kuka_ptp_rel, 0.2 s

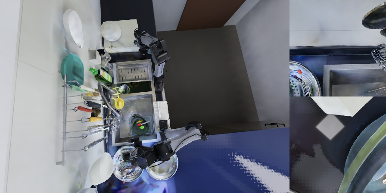R joints -67 96 61 -52 14 -26, 86 -513 62, -19 -13 -97, -63 -74 23, 38. L joints 17 51 64 -47 16 9, 277 269 319, 84 -3 -55, -2 -100 2, 92. Camera 154 74 1065, -1 -16 -99, -100 9 0

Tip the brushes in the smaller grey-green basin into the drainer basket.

R: PTP_REL {A1 0.07, A2 0.12, A3 -0.04, A4 0.42, A5 0.21, A6 0.00}
R: GRIP(22.3)
